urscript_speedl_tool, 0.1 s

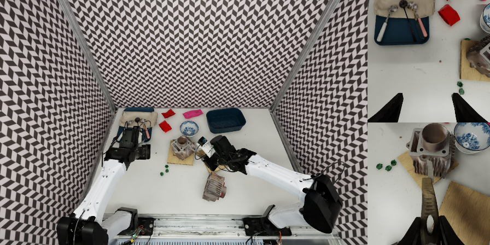R 101 755 387, -45 79 42, 68 0 73, 23. L -217 724 414, 0 82 57, 100 1 -1, 74. Camera 899, -1 78 63, 100 1 0

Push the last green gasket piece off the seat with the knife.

speedl(in_tool([0.065, 0.001, 0.020, -0.13, 0.16, 0.11]), a=5) # right
rq_move(231) # right
speedl(in_tool([0.000, 0.000, 0.000, 0.00, 0.00, 0.00]), a=5) # left
rq_move(45) # left
